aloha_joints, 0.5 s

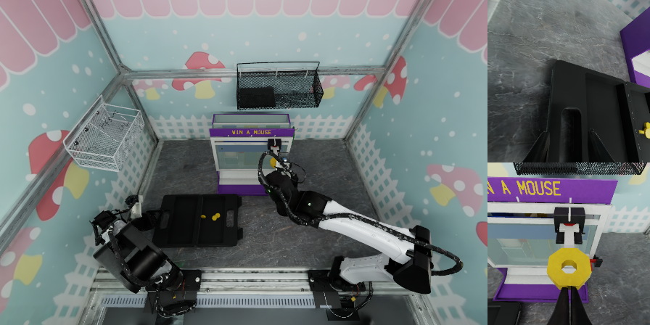R joints 58 75 67 -26 53 28, 300 -80 296, 94 0 -35, 1 -100 1, 0. L joints 54 77 32 -29 50 34, 238 415 70, 74 -29 -61, 3 -89 46, 37. Camera -126 37 881, 62 1 -78, 0 -100 -1
[0.942, 1.341, 0.563, -0.506, 0.878, 0.590, 0.40, 1.017, 1.315, 1.163, -0.448, 0.921, 0.486, 0.00]

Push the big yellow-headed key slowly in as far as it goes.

[0.942, 1.341, 0.563, -0.506, 0.878, 0.590, 0.39, 0.946, 1.374, 1.207, -0.376, 0.846, 0.418, 0.00]
